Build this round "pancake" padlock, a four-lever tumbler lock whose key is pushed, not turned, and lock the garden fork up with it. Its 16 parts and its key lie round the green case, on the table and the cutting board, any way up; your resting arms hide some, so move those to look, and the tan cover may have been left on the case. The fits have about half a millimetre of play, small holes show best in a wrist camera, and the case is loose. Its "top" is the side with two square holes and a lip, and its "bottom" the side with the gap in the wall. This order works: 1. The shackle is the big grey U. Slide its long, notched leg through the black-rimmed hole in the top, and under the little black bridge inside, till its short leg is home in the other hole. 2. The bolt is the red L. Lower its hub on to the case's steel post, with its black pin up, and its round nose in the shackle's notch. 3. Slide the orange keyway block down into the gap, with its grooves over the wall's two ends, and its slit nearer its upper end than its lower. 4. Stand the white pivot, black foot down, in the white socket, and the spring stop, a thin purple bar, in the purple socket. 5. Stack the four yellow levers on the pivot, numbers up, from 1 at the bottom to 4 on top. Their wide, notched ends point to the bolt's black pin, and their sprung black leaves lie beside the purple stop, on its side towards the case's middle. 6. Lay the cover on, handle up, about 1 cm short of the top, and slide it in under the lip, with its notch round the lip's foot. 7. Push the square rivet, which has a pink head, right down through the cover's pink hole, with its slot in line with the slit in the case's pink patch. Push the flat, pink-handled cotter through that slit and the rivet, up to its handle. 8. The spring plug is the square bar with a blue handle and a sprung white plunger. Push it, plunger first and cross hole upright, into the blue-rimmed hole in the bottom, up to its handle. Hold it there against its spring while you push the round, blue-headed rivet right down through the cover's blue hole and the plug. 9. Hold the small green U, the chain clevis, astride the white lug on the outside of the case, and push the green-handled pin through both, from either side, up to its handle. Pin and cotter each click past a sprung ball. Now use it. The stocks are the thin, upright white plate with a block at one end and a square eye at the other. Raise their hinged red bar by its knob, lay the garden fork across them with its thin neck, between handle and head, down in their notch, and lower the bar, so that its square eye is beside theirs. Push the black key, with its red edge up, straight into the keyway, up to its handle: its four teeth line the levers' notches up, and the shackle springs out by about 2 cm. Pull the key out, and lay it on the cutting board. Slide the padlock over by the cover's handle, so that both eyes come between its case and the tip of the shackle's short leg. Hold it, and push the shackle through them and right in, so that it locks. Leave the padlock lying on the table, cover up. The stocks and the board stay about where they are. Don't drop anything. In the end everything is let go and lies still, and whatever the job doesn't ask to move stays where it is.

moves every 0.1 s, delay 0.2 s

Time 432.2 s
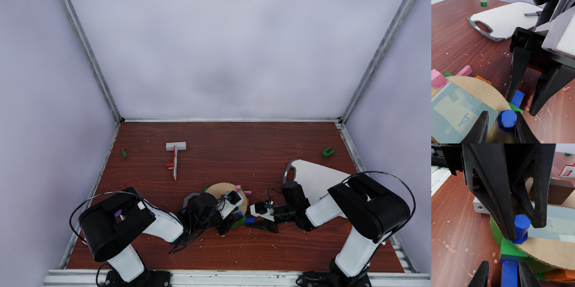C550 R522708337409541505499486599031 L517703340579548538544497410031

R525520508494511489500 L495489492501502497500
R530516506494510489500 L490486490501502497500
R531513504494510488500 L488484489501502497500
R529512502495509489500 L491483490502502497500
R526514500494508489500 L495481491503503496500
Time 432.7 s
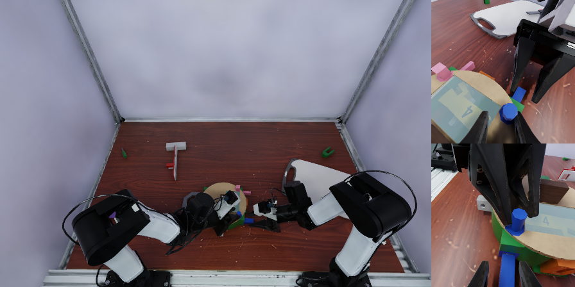C550 R526707338409540506500486599031 L513703339578550538546496411031

R524517499492508488500 L499480491503504495500
R523518499492508488500 L501479492504505494500
R522516500493508488500 L502478492505505493500
R522516501493508489500 L503476492505505493500
R522516501493508489500 L504475492506505492500
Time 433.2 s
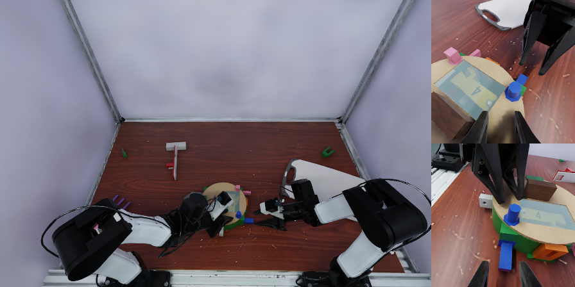C550 R530704338409541506500486599031 L508702337575554538548495412031

R519517500493508489500 L507475494506506492500
R516518499493508489500 L510475496507506491500
R514518500493508489500 L513475497507506491500
R514519500493508489500 L514475497507506491500
R514519500493508489500 L513475497507506491500
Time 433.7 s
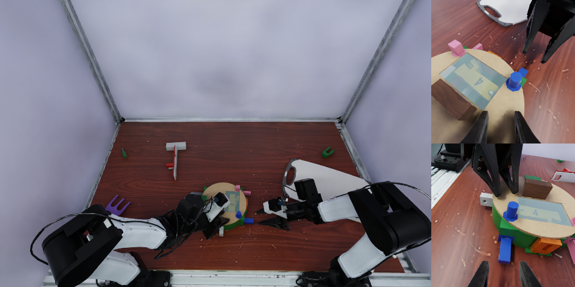C550 R532704338409540506500486599031 L505702336574555538549495413031

R514519501494508489500 L513475497507506491500
R513518501494507489500 L513476497507506491500
R511517501495507490500 L512479499507505492500
R509515501497505491500 L509483501506503494500
R506512502499504493500 L507487501504502496500
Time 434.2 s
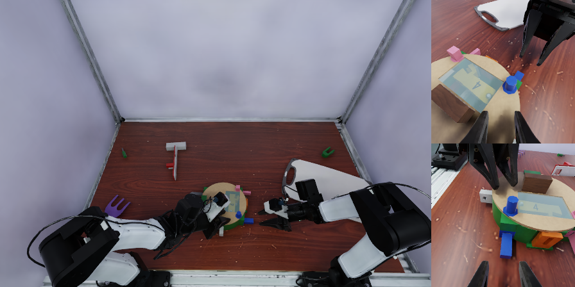C550 R534705337411544507503491600031 L507699335578551537546495411031

R505509501499503495500 L504491501503501497500
R503505501500502497500 L503495501
R501503500 L501498501
hold
L499502500
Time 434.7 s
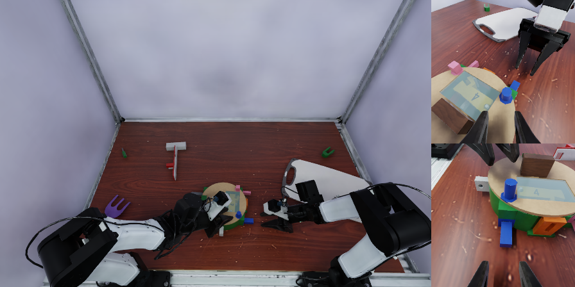C550 R535709338414550509506492599031 L508696336581546537544497410031

R499498501 L499502500
R499498501 L499502500
R499498501 L499502500
R499498501 L499502500
R499498500 L499502500
L499502500
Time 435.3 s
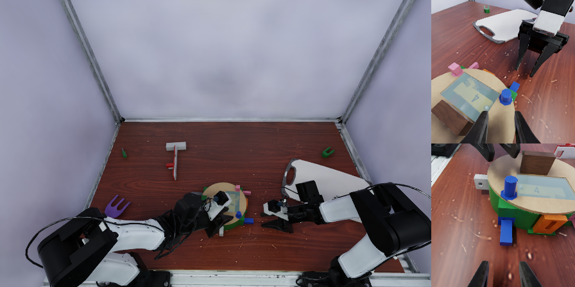C550 R535709338414550510506491599031 L509696336581546538544497410031

L499502500
L499502500
R500493503500501500513 L499502500
R501488506501503500513
R503482512500506498507
R505480518499509497500
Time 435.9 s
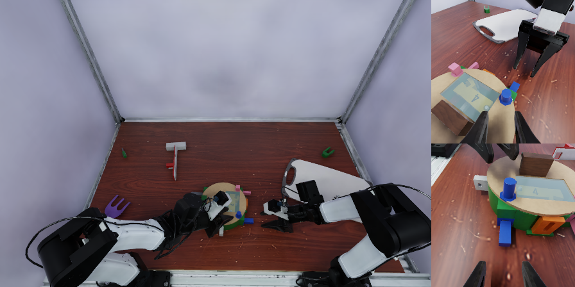C550 R535707338414550511507490599043 L509696336581546537544497410031

R510481528495514494500
R514482535491519492500
R517486539488523490500
R519489538486524490500
R521493536485525490500
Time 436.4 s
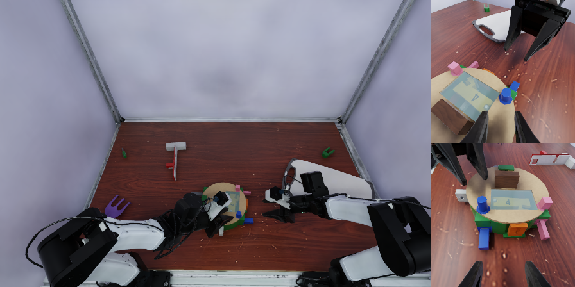C550 R538698348418553523522491597043 L508696335580546537544497410031

R522495536484526491500
R523496535484526491500
R524497536485526492500
R526500535485527492500
R527502534485527493500
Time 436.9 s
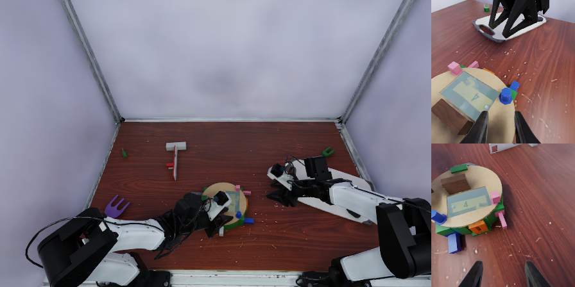C550 R545693362432563536548502588043 L508696335580546537544497410031

R528502533485527493500
R529501534486527494500
R530501534487528494500
R531502533487528494500
R531503531488528494500
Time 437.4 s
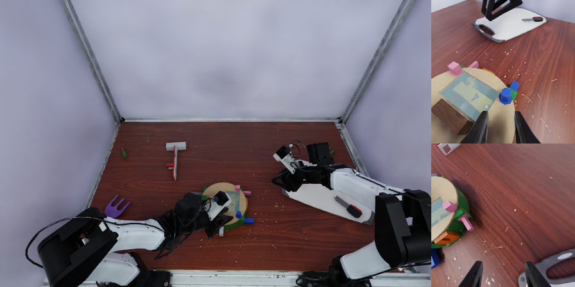C550 R554691374448573544573511568043 L508696335580546537544497410031

R532503531488528494500
R534504530489528495500
R535504530490528495500
R536504529490529495500
R535504529491529495500
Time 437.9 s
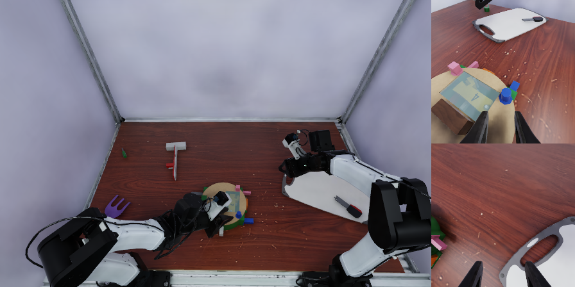C550 R565691385466581548591515539043 L508696335580546537544497410031

R536504528492529495500
R537505527492529495500
R539506526492529495500
R539506525493529494500
R540507524494530494500
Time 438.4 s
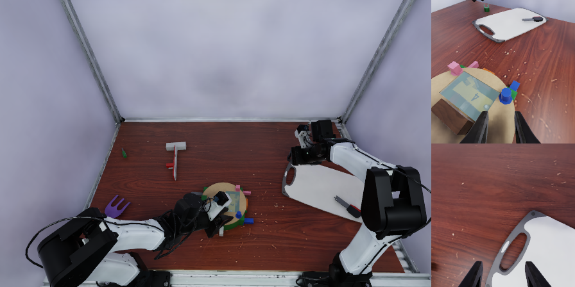C550 R576691395484586548599514506043 L508696335580546537544497410031

R541508522494530494500
R542509521495530494500
R542509521496530494500
R542510519496530493500
R543510519497530493500
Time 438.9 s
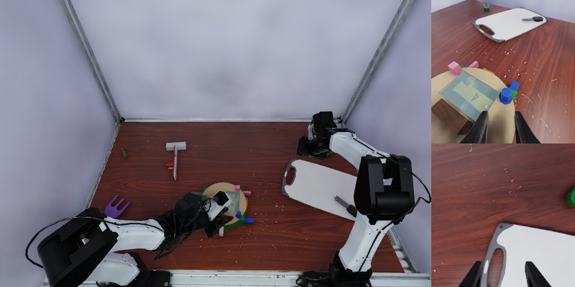C550 R589693403503589545596511473043 L508696335580546537544497410031

R544511517497530493500
R545512515497530492500
R545515514498530492500
R542516512498529491500
R533513507498522492500
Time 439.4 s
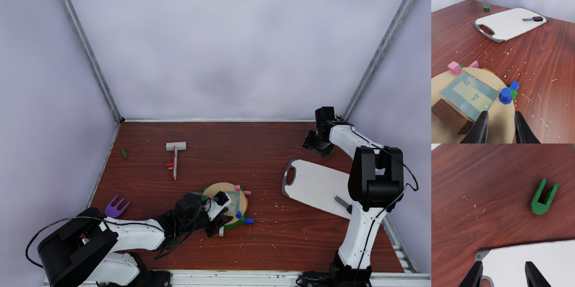C550 R602697410520590538581506442043 L508696335580546537544497410031

R530513505498519492500
R527512504498517493500
R527512505499516493500
R524513504498514493500
R520513502498511493500
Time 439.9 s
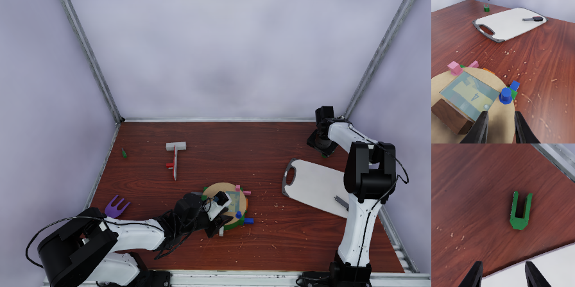C550 R610701412531589532567503426043 L508696335580546537544497410031

R517511502498509493500
R516511502498507494500
R516510503498506494500
R516511503498506494500
R515511502498506494500
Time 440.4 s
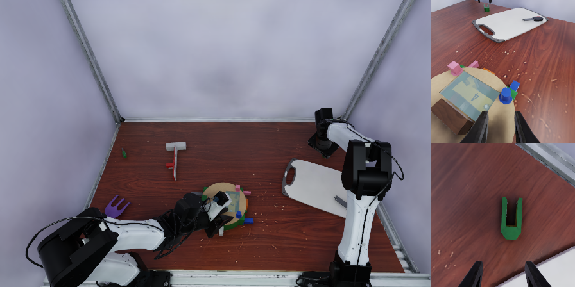C550 R613705412535589528561501421043 L508696335580546537544497410031

R513508502498505494500
R512506502498504494500
R511503502499503494500
R511503501499503494500
R511504501498503494500
